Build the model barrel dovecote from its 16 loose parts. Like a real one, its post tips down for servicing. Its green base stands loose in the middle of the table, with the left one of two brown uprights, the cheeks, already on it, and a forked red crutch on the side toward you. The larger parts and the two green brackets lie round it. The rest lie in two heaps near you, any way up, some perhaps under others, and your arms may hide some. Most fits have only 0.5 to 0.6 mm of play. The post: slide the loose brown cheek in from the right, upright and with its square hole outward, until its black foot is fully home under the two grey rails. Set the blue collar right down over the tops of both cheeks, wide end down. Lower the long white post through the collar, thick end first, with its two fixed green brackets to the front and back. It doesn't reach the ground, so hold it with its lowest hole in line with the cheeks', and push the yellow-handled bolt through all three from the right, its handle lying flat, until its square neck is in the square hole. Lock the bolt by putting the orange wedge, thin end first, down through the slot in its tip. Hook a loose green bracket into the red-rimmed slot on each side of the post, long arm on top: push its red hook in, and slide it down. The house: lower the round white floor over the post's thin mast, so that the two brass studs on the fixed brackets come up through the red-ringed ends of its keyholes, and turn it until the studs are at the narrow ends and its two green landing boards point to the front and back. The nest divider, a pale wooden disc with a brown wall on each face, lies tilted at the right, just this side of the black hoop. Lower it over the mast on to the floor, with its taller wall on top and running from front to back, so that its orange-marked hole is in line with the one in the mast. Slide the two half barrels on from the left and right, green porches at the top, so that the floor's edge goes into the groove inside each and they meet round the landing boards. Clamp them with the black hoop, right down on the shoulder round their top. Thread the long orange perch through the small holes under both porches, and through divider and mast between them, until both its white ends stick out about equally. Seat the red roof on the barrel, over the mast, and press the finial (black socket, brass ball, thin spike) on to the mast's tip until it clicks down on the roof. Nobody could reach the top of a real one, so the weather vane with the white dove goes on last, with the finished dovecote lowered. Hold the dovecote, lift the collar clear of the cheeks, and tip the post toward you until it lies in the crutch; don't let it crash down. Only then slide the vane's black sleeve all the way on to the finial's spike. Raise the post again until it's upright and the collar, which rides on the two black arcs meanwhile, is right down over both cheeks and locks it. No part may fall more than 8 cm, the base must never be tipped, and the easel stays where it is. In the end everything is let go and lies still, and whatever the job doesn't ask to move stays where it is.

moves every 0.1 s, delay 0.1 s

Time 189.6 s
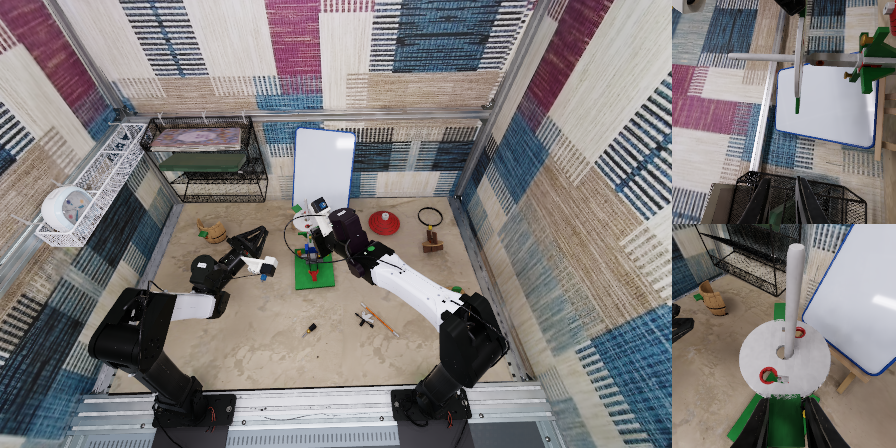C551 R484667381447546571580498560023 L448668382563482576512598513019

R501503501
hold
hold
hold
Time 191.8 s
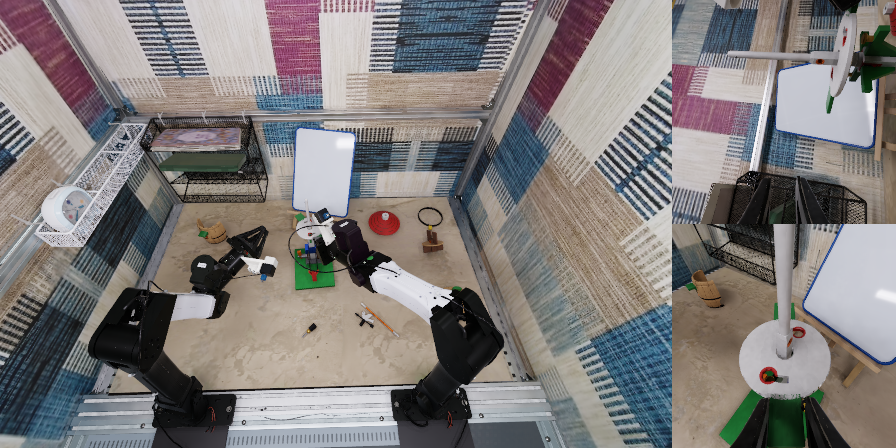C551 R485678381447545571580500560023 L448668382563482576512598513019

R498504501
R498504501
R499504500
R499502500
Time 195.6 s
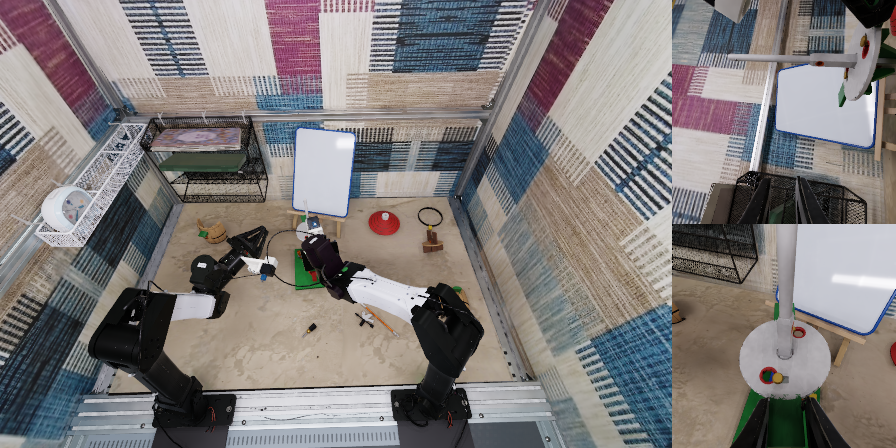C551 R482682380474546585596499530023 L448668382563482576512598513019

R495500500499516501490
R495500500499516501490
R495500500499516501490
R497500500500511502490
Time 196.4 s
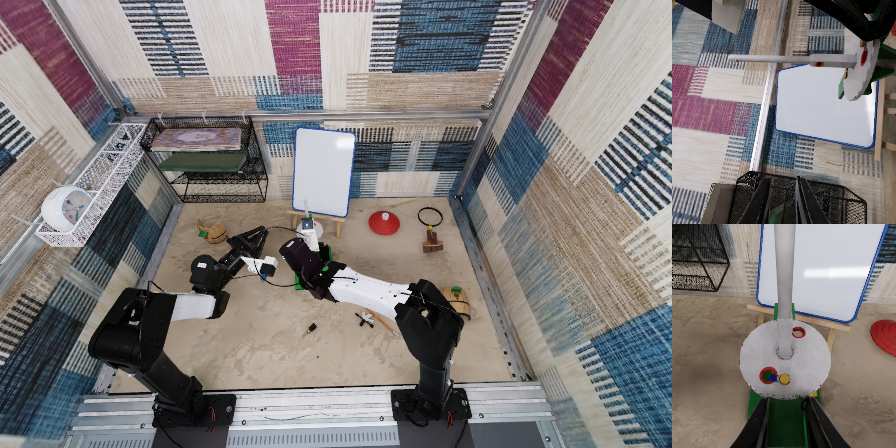C551 R479682379492546589600500510023 L448668382563482576512598513019

hold
hold
hold
hold
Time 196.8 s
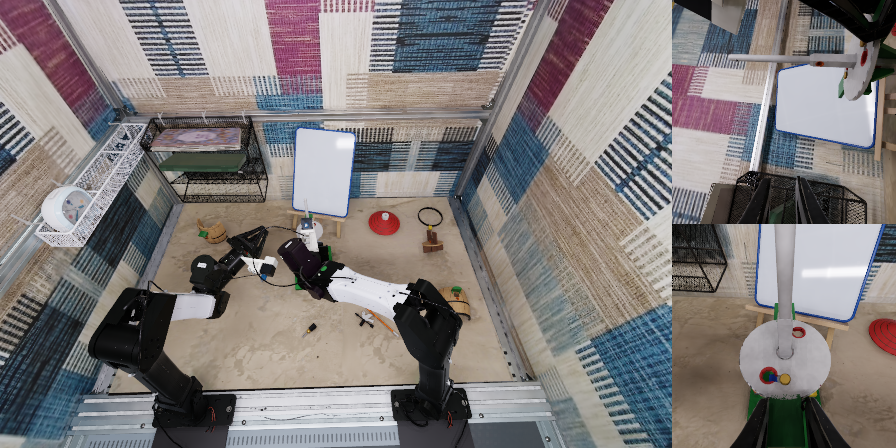C551 R479682379493546589600500508023 L448668382563482576512598513019

hold
hold
hold
R500501501500499500490 L488500500
R501501500500498500490 L476500499
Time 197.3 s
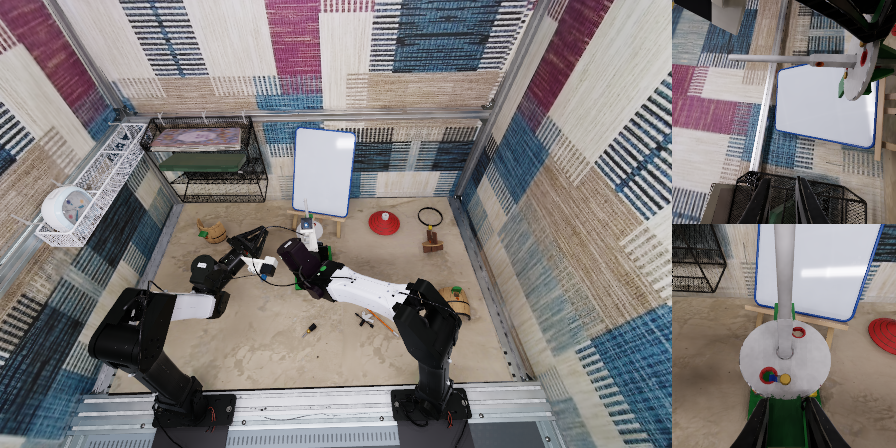C551 R479682380494546589600500507023 L448668382563482576512598513019

R500501500500497500521 L465500498
R499501499500497500521 L464499496
R499500496500497500518 L480495494501503500500
R502498494 L495494493502504500500
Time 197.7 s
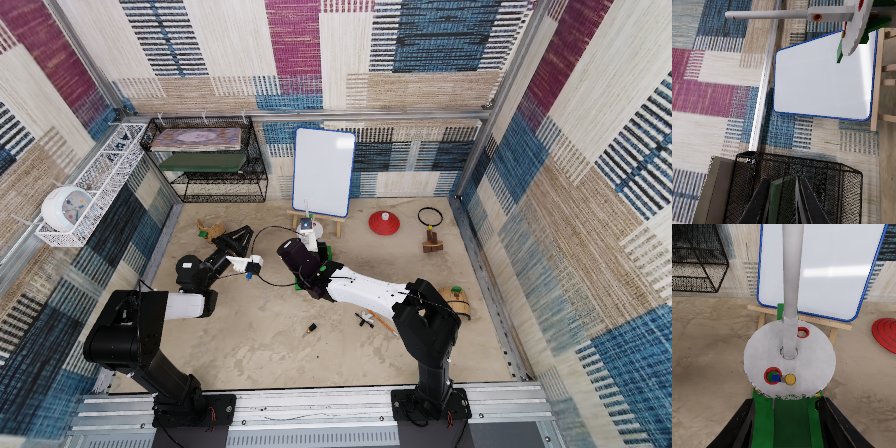C551 R478682380492546589600501508043 L435670383559484579511599512019

R503494491 L505494493501504500500
R504490488 L506494494502504499500
R505486484 L505494494502503499500
R506482479 L504494495
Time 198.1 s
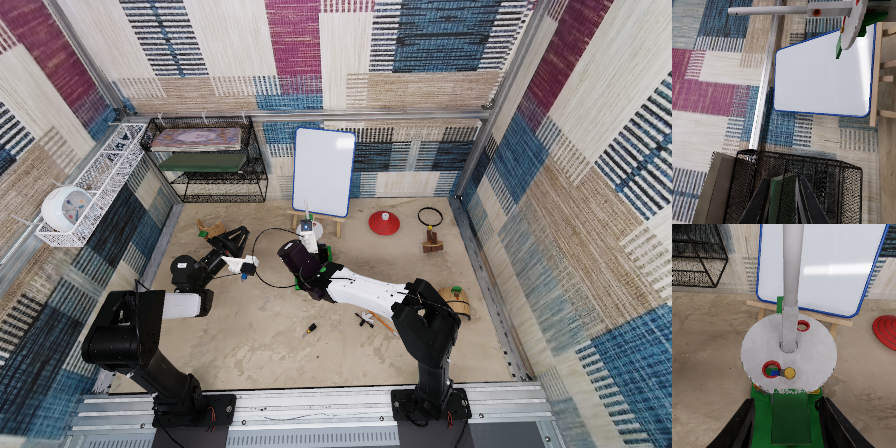C551 R479684379492547588600500509043 L434670383561484578511599512019

R509475474 L503495496
R514472471502502501500 L503495497
R528476472502502501477 L502496498
R541484474502501500477 L501497499
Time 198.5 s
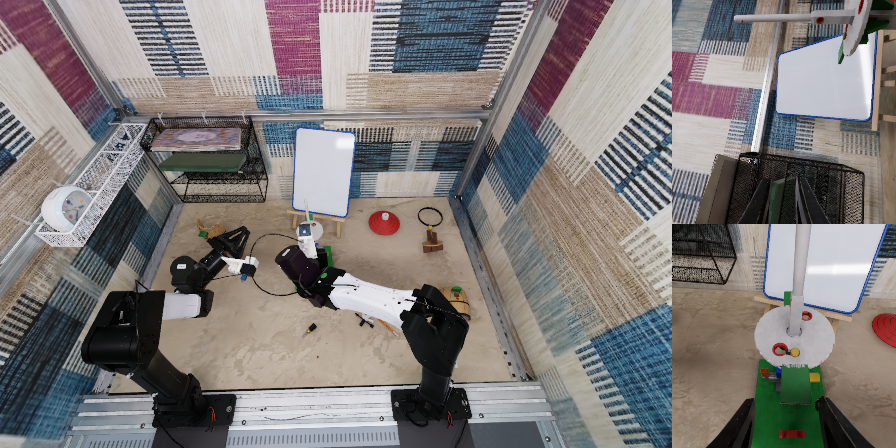C551 R478680372490547588599500511038 L435669382562483576512599513019

R544489480501501500488
R544491488501500500500
R543492494
R547496495501497500500
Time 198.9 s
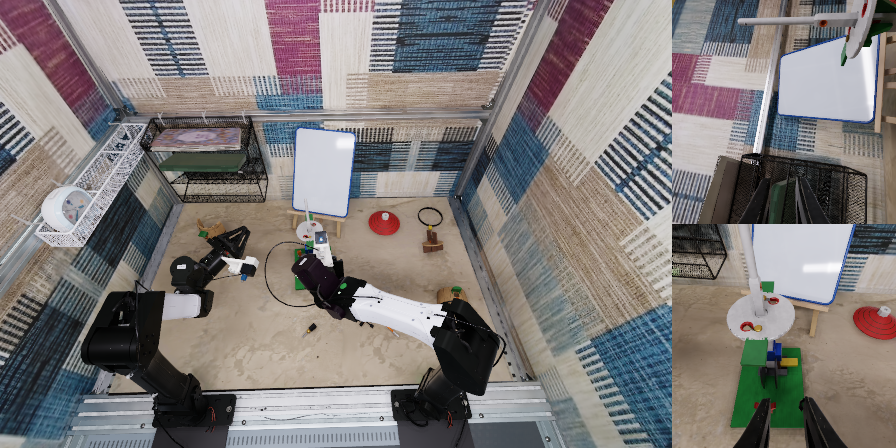C551 R491680366491548587599500511021 L435668382562482576512598513019

R545497499501496501500
R541496504502495501500
R538497508502494501500
R524496504502494501500
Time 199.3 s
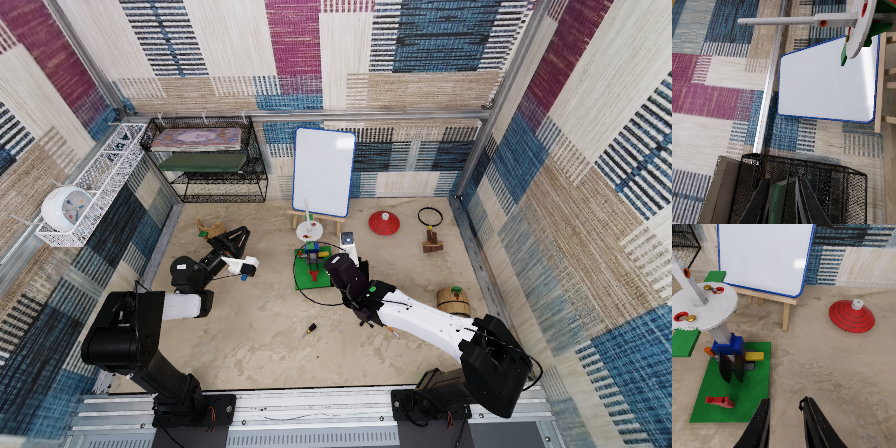C551 R507682367492549587600499509021 L435668382562482576512598513019

R522497505502493501500
R525497508503493501500
R532500510503493501500
R525497508503494501500
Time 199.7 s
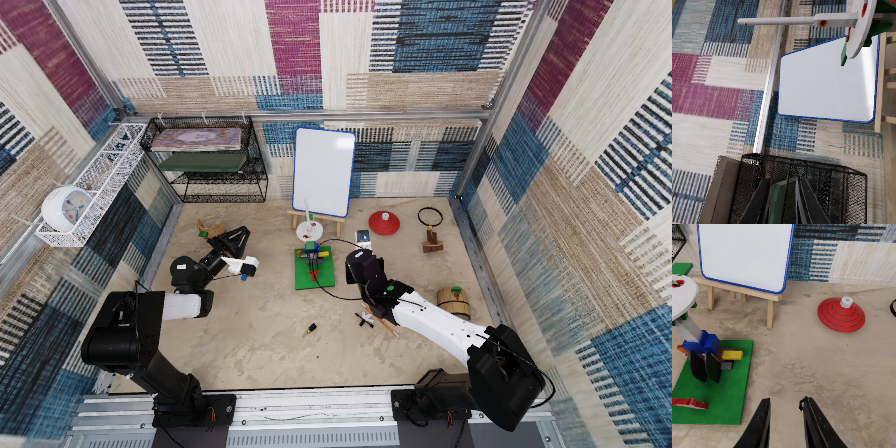C551 R518686370491551586599500511021 L435668382562482576512598513019

R520495508504493501500
R521496509504492501500
R530499511503493501500
R524496509504494500500
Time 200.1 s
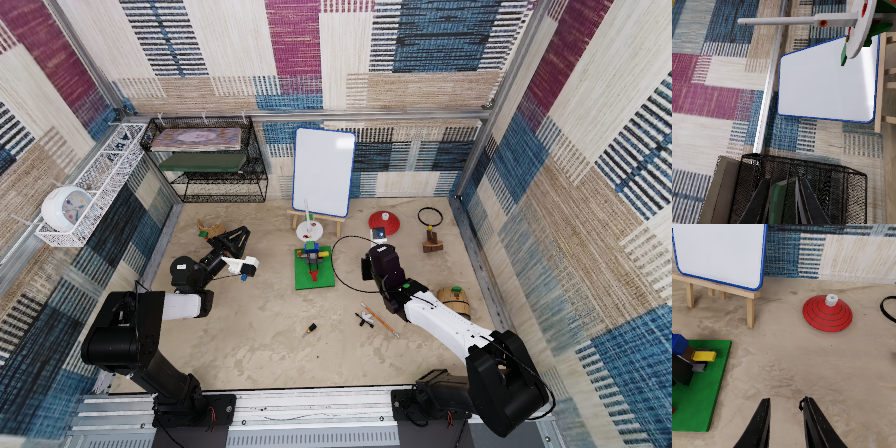C551 R529689374490552585599500512021 L435668382562482576512598513019

R520495508504493500500
R521497509504492500500
R528502512503492500500
R523503509502494499500
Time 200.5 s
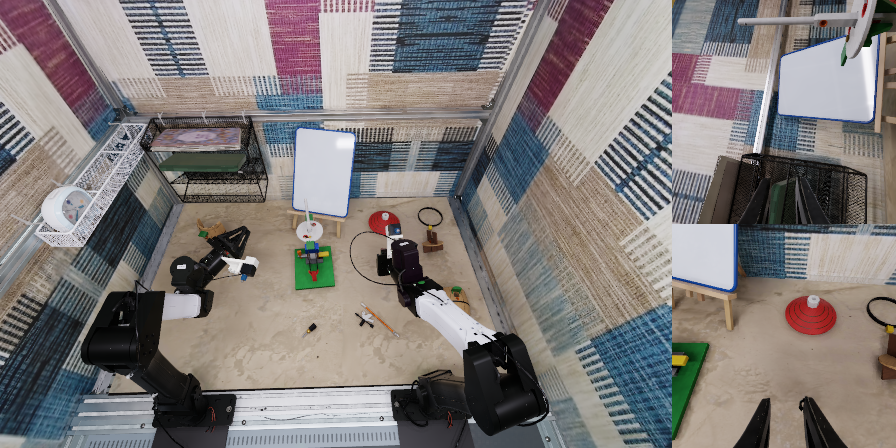C551 R540690378489552585599501512021 L435668382562482576512598513019

R519505508502492499500
R520504509502492499500
R528505512502493499500
R523502510503494499500
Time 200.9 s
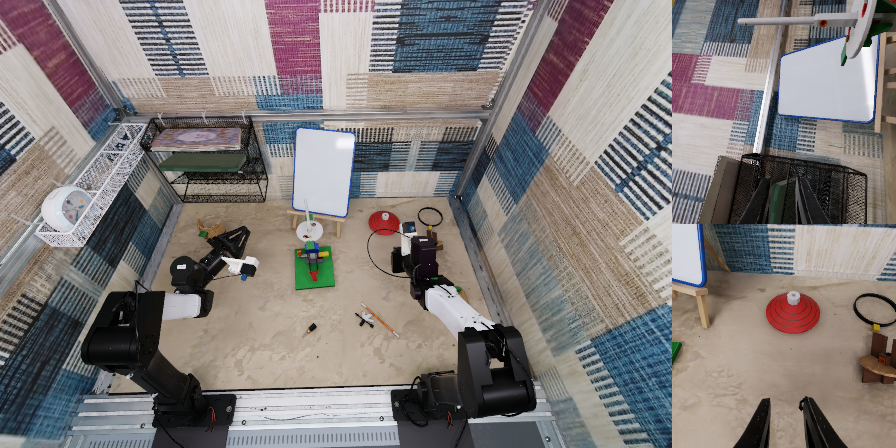C551 R550695382489554583599501513021 L435668382562482576512598513019

R519498511504492499500
R521494515505492499500
R527495518505493498500
R523491516505494498500
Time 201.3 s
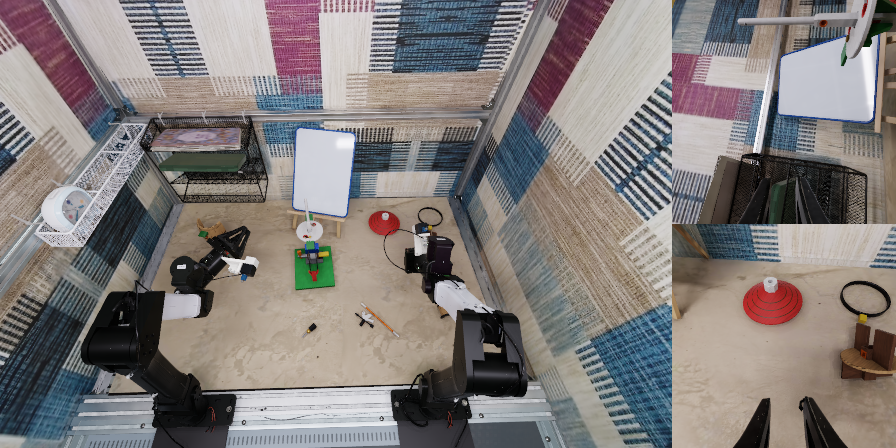C551 R561701385488557581599502514021 L435668382562482576512598513019

R522491516505494498500
R524492517505493498500
R529495518504494498500
R525495514504495498500
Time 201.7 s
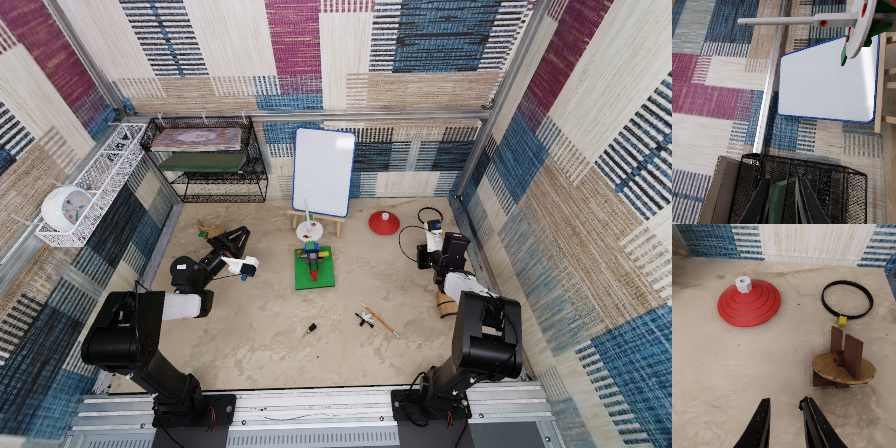C551 R572703389488557581599501514021 L435668382562482576512598513019

R519493513504495498500
R515492512504494498500
R514492512504495499500
R513492509504495499500
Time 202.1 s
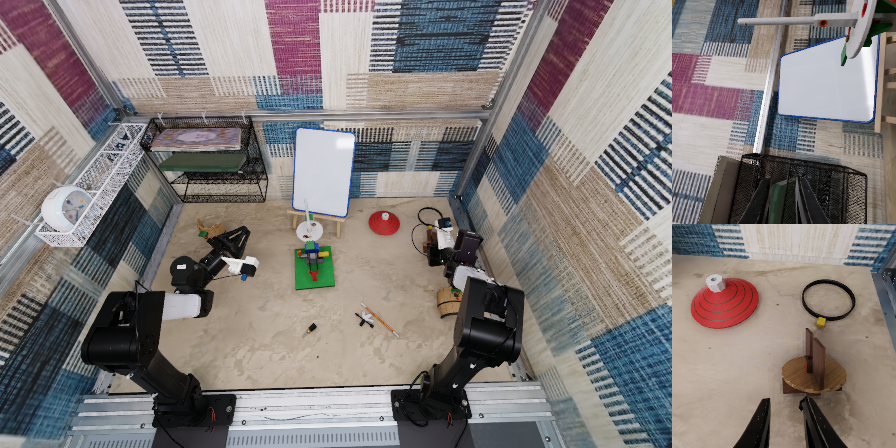C551 R580705393487557581599501515021 L435668382562482576512598513019

R510493506503496499500
R506491506503495499500
R505491506503496499500
R504492505502496499500
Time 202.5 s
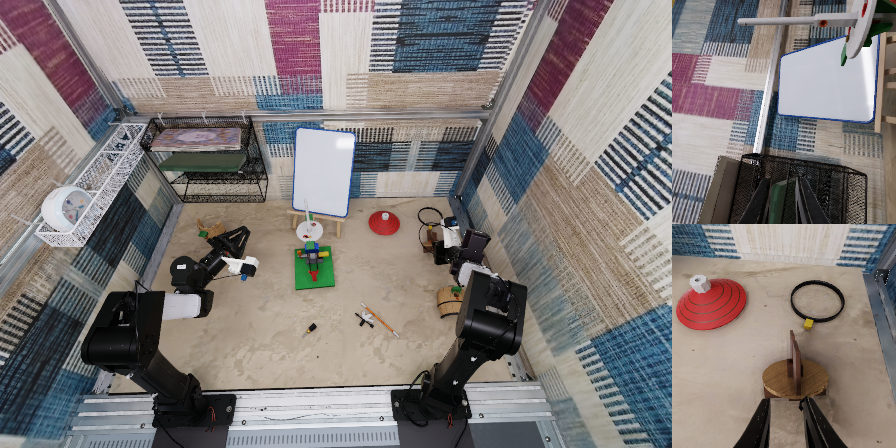C551 R585706395487557581599501515021 L435668382562482576512598513019

R504493504502496499500
R505494504502497499500
R503494503502497499500
R501493502501497499500
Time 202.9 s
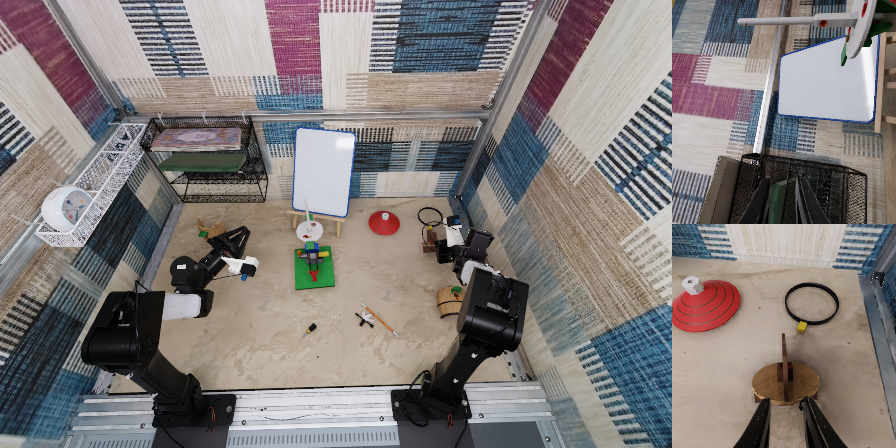C551 R587707396487556582599501515021 L435668382562482576512598513019

R499491501502496499500
R498490501502497499500
R497491500502497499500
R497492500502497499500
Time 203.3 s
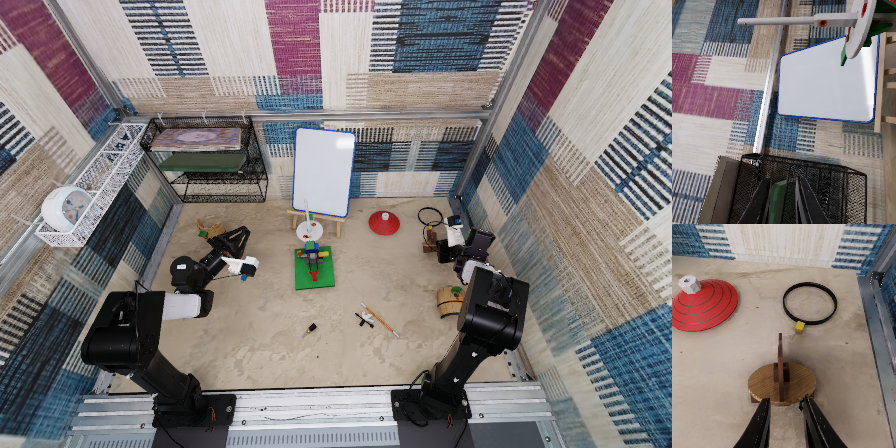C551 R588707396487556581599500516021 L435668382562482576512598513019

R497492500502497500500
R498492501
R499492501
R500493501
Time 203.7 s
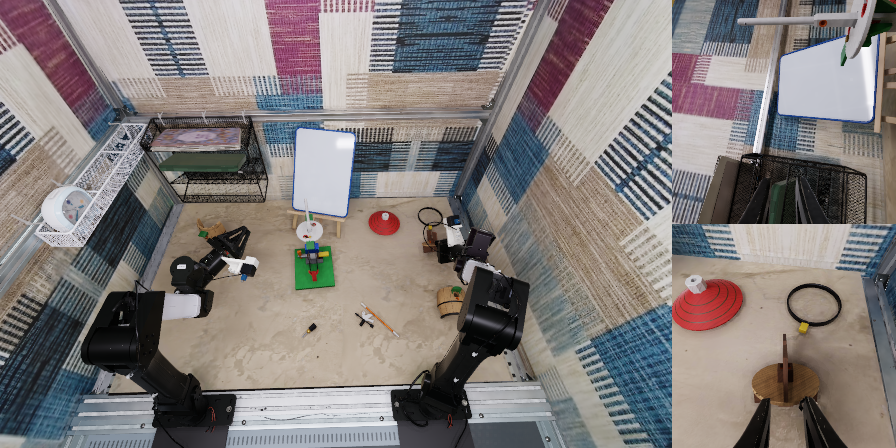C551 R587706396485556581598500518021 L435668382562482576512598513019

R501495500
R501495500
R501496500
R500497500
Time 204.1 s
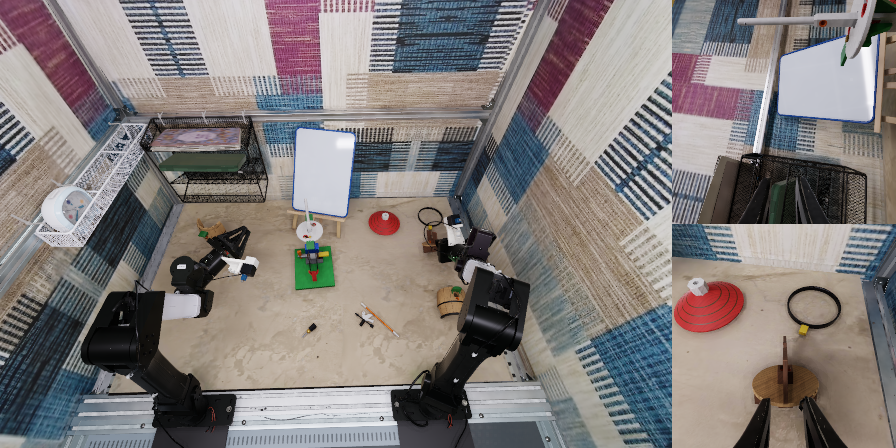C551 R587705396484555582598500519021 L435668382562482576512598513019

hold
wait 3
R498505507
R496510514
R496514519
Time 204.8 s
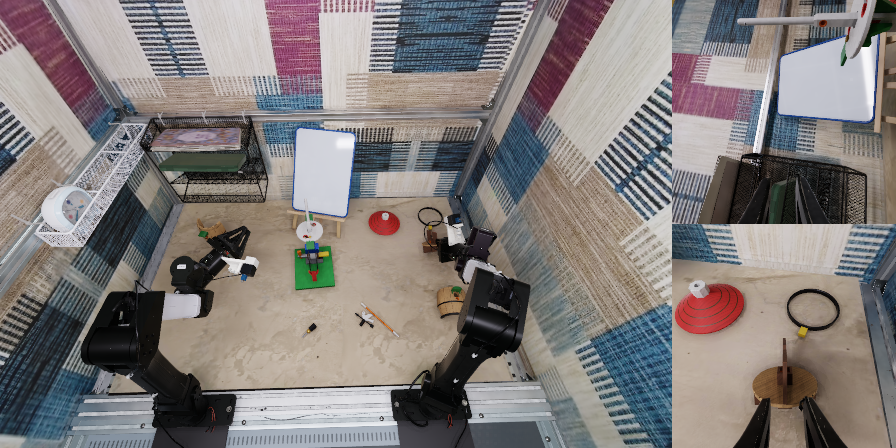C551 R587704397485555582598500519021 L435668382562482576512598513019

R496521521
R495524518
R497521516
R499516514
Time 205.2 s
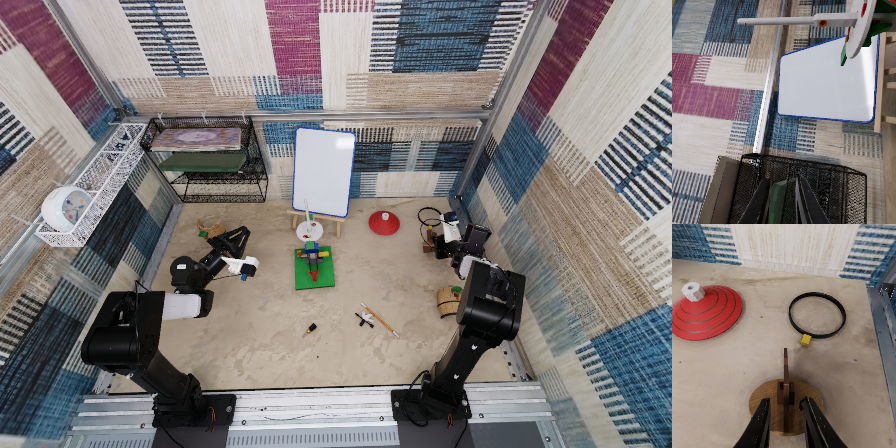C551 R586708402484555582598499520021 L435668382562482576512598513019

R500513513
R500512509
R500512507
R500511505
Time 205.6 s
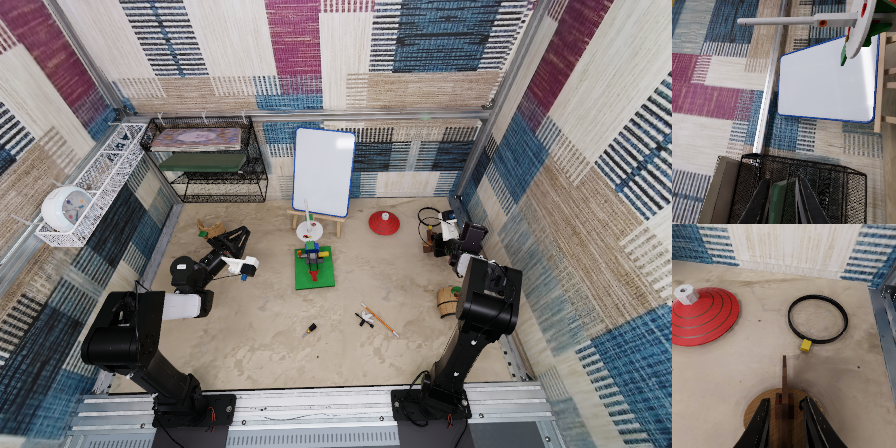C551 R586709404484554583598499520021 L435668382562482576512598513019

R500511504
R500512504498502500480
R499512503498502500480
R499510502498501500495
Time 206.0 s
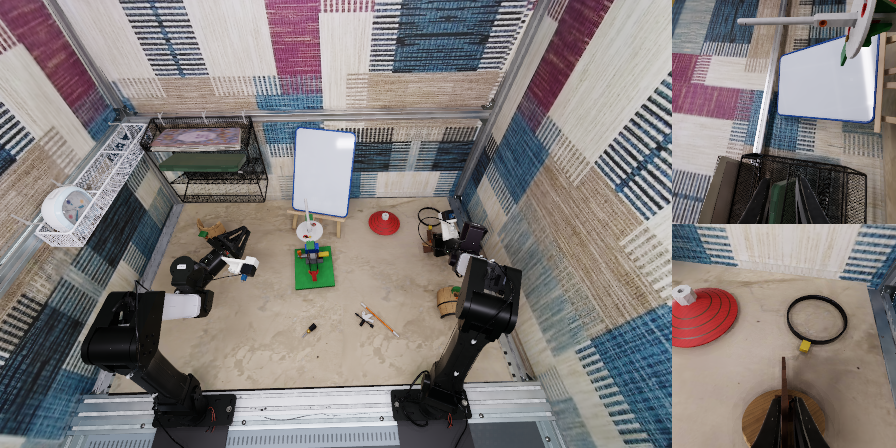C551 R586709405485554583598499519005 L435668382562482576512598513019

R500510500
R500510498
R499510497497501501500
R499503496497500501498
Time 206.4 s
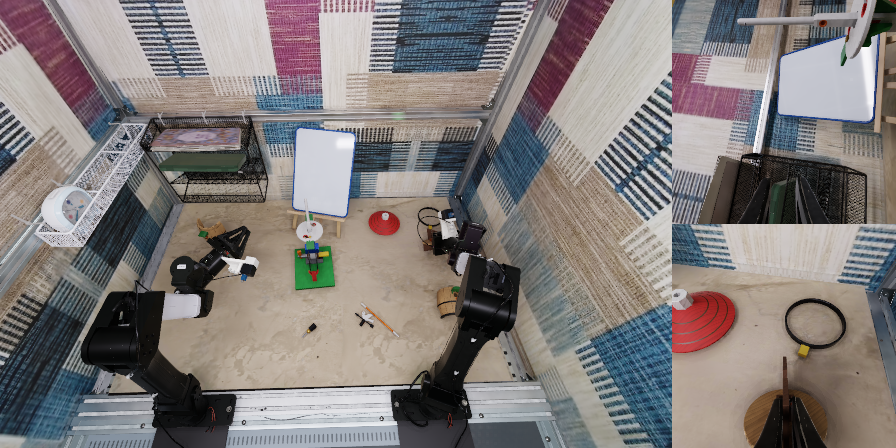C551 R586709406485553583598498518003 L435668382562482576512598513019

R499495495497500501498
R499488495497500501498
R499482495497500501498
R500482495
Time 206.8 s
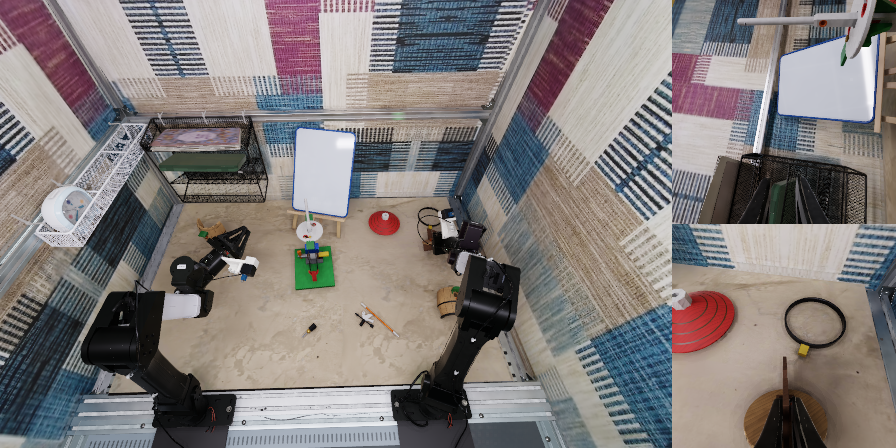C551 R586709407486554583598499518003 L435668382562482576512598513019

R499482495
R499482496
R500482497
R500482498
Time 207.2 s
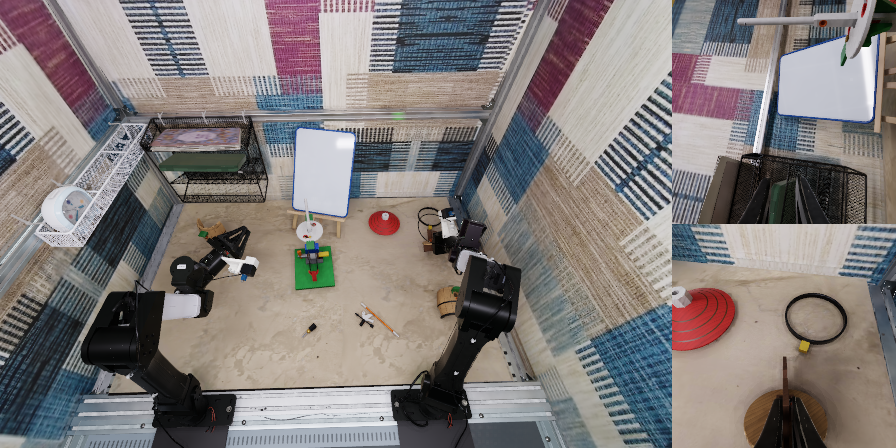C551 R586709406485557581598500518003 L435668382562482576512598513019

R500482498
R500483499
R501484502504500499498
R501488503504500499498
